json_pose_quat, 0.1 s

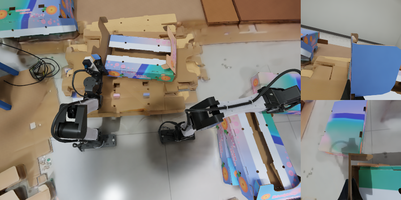R 84 -669 275, 22 -69 -68, -97 -6 -25, 3. L 406 178 245, 98 -11 15, -14 -96 25, 3. Camera -151 -29 1017, 36 -6 -93, -8 -100 3
{"right": {"position": [0.084, -0.669, 0.275], "rotation": [0.174, 0.636, -0.662, 0.357], "gripper": 0.003}, "left": {"position": [0.406, 0.178, 0.245], "rotation": [0.136, 0.650, 0.046, 0.746], "gripper": 0.003}}

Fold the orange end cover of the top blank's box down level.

{"right": {"position": [0.062, -0.670, 0.269], "rotation": [0.117, 0.610, -0.673, 0.401], "gripper": 0.000}, "left": {"gripper": 0.000}}
